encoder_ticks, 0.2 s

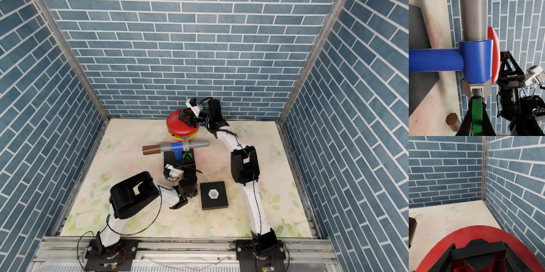R joints 20 146 128 9 -56 -9, 575 44 219, 26 96 -9, 97 -25 3, 54. L joints -57 122 53 68 -66 -90, 373 12 132, 99 15 -1, 1 -2 100, 9. Camera -108 -59 899, 63 -1 -78, 0 -100 2
2273,3712,3510,2149,1416,1945,54,1402,3433,2655,2819,1302,1027,9

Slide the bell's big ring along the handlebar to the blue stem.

2273,3712,3510,2149,1416,1945,43,1407,3439,2653,2838,1306,1421,0
